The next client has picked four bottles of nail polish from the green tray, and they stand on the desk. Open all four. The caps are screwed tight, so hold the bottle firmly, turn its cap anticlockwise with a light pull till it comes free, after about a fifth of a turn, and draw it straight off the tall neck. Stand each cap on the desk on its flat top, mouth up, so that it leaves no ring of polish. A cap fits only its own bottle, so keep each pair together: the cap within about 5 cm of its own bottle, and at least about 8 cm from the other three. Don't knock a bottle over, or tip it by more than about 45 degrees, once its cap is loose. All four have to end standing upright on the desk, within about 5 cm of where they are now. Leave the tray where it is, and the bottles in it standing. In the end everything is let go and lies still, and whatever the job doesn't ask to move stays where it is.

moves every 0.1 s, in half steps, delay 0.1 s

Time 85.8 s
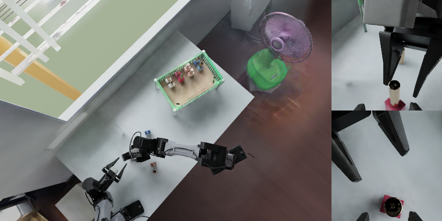C580 R453816247432568472463501593043 L443809242560519578578506438047

R480486499
R483480500
R483478500502498506500
R483476500502498506500
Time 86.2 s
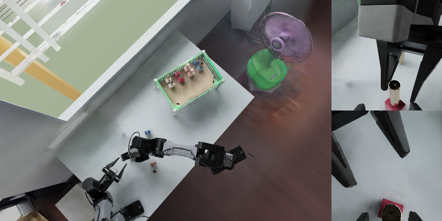C580 R452817247433568472463502593043 L443809242560519578578506438047

R484478499502498506500
R484478499502498506500
R489482498
R494490499
hold
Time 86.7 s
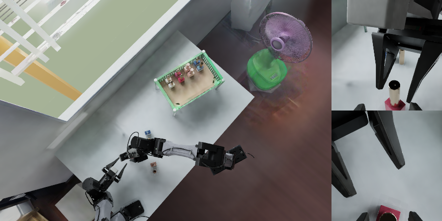C580 R450815247431567472462500593043 L443809242560519578578506438047

hold
hold
R500500500500500500460 L500502500500498500512
R500500500500500500460 L500502500500498500512
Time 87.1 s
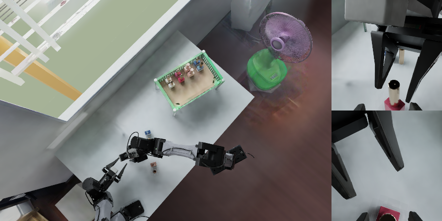C580 R449815247431567472462500593032 L443809241560519577578506438050

R500500500500500500479 L500502500501500502506
R502500499500500500485 L498498504
R502500499500500500485 L498496504
R500500500500500500485 L498496504
L498496504
L498496504
R508490512500518493490 L498496504
R514480524498536487490 L498496504
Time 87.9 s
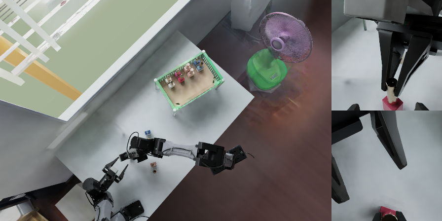C580 R449815247431567472463500593016 L443810241560519578578504438058

R515456533496566483490 L498496504
R519432542495590482490 L498496504
R513424547497610488490 L498498504
R503416551502620499490 L498498501
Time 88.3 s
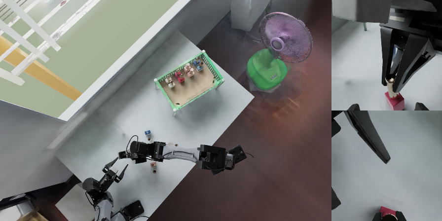C580 R450813249433573490488503599016 L443809241560519578578506438058

R507426542507618510490
R518440534510614515490
R523454526511590516490
R521460520511570516490
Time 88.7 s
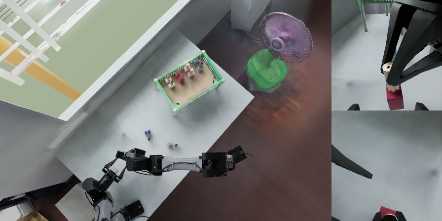C580 R449806247435573524534500594016 L443809242560519578578507438058

R513468525507546514490 L512504511496508498500
R506474527505528511490 L525506522496516498500
R499480520503512508490 L536508531495522496500
R492482510502500506490 L548512530492526496500
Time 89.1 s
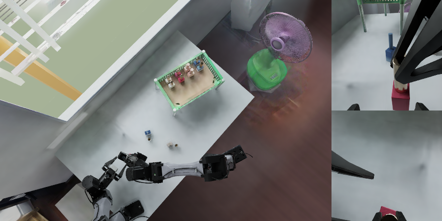C580 R450804247437569537550500586016 L444810245564519574575505434058

R491482508 L540510523492520496500
R492482510 L532508515494516495500
R492482510502500506490 L521510502492508496500
R492482510502500506490 L516510499493506497500
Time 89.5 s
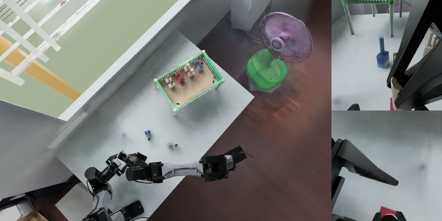C580 R450804247437569536550500587016 L448810249570520568569504428058

R492482510502500506490 L512504497496504498500
R493480512502502506490 L512504497495504496500
R494482509502502506490 L513506494495504496500
R494482509502502506490 L513506494495504496500
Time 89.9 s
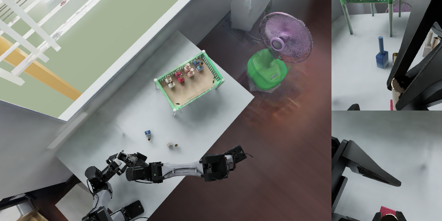C580 R450804246437569536549500587016 L449810249571520568569504427058

R496482508 L511506495495502496500
R497486507 L508506494495502496500
R497488507 L504506495495500496500
R499488506 L502506496
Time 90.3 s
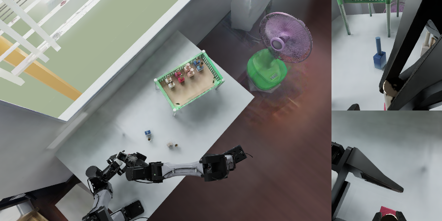C580 R449803247436568536549501587016 L450811249572520567568504426058

R501490504 L502504496
R502492503 L502504496
R502494503 L502502496
R502494503 L502502496
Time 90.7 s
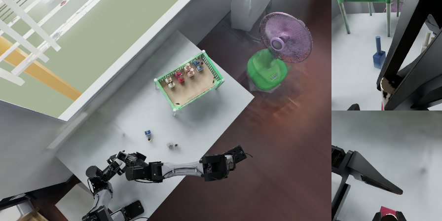C580 R449802247435567536549501587016 L450811249572520567568502427058

R502494503 L502502496
R501494502
R503494501
R503496501
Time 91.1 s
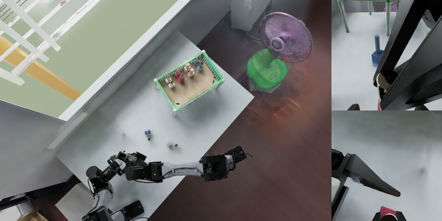C580 R449802247436567537550500587016 L450811248572520567568500427058

R502496499
hold
hold
hold
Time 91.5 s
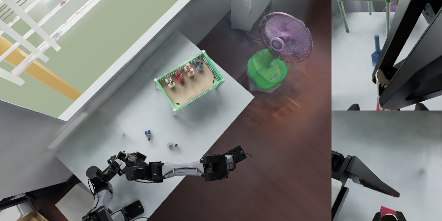C580 R449801247435567537550501587016 L450811248572520567568500427058

hold
L500498500501500502460
L498498501501500502460
L498498501501500502461
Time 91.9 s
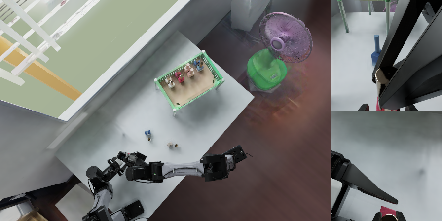C580 R449801247435567537550501587016 L450811248572520567568500427023

L498498501501500502478
L498498501501500502478
L498498501501500502478
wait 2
R495498493500490500490
R490494485498478501490
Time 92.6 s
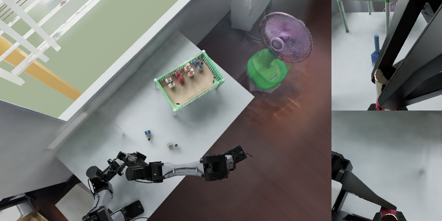C580 R449801247435567537550501587016 L450811248572520567568501427023

R491492487499476503490
R492492488499476503490
R488488482501460504490 L501500502
R484484477500446507490
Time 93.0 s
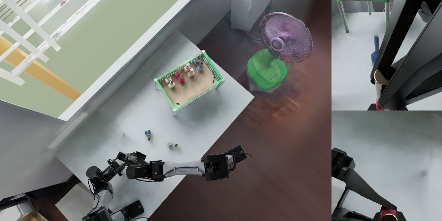C580 R449801247433567532544500590016 L450811248572521567568501427023

R485482471503426508490
R485480464505414511490 L500502500500502500490
R497490463502408506490
R508502463501404502490
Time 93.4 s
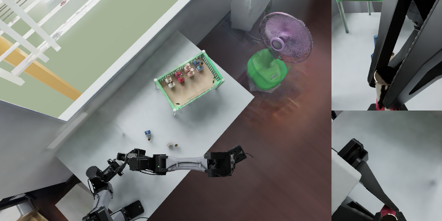C580 R449801247427567510513499599016 L450811248572520566567502426023

R519510460498402497490 L502504499
R529518458495400493490 L502504499
R535516459493402490490 L499504498
R534518462490402490490 L496506501
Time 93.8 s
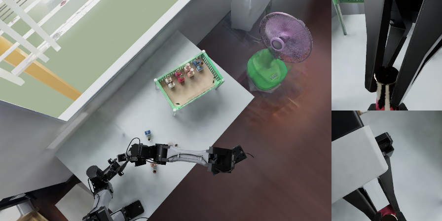C580 R451800246429568481472498596016 L452810247575519564564503424023

R531520467489406491490 L489508502496494501490
R535520469484408491490 L489510502496494501490
R534518472483414492490 L489510502496494501490
R537516472482420491490 L489508502496494501490
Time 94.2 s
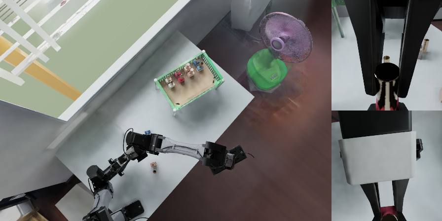C580 R450798246439568458441496580016 L451811248574520565565503424023

R540536473481430484490 L498496501502500499490
R541552472481436479490 L504486502510506500490
R534554475481448479490 L505488504514506503490
R526546477481458484490 L506494505517506503490
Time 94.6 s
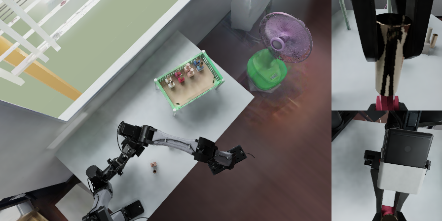C580 R449794247452567443419492558016 L449813248571523567569502427023

R522544483483474485490 L506502505518508505490
R519544485485486486490 L507510503517508503490
R511546488484496484490 L509516499517508503490
R504546492486502483490 L509520499517508503490
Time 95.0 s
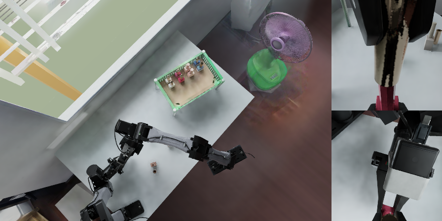C580 R449795247458568440414490549016 L449817249570523567569502427023

R504546492486502483490 L509520499517508503490
R506546491486502483490 L508516502519508504490
R508546490485502481490 L509514496513506501490
R508546490485500481490 L512514492505506497490
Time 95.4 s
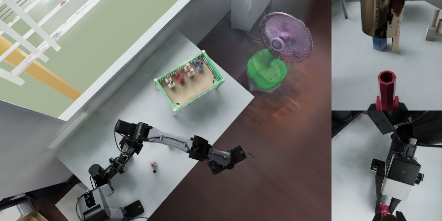C580 R448795247457568441414489550016 L449824249571523567568501427022

R509546489485500481490 L512504492503506498490
R509546489485500481490 L510504490501504497490
R511542488483500482490 L510504490
R509530489485500486490 L510504490
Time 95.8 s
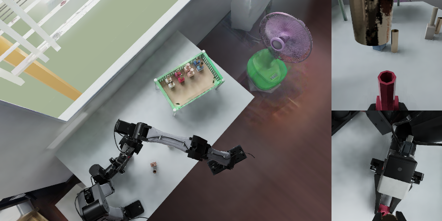C580 R448798248459569440414492550016 L449825249571521567568503426022

R509512489489500491490 L510504490
R509500492492500496490 L510504490
R507496495 L509504492
R506498498 L509504492497502495490
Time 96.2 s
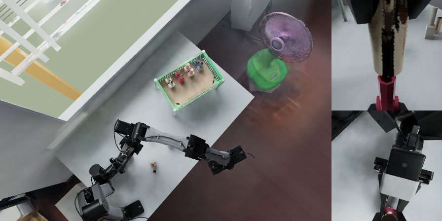C580 R449801246461567437414498551016 L449825249571521567568504426022

R504500499 L509504492497502495490
R504500499 L507504493497502495490
L504504495
L502504499
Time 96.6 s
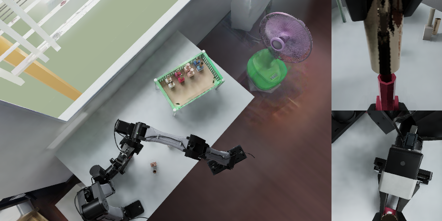C580 R449801246462567436414499551016 L450825249572520566567503426022

hold
R500494500
R500494500
R500494500
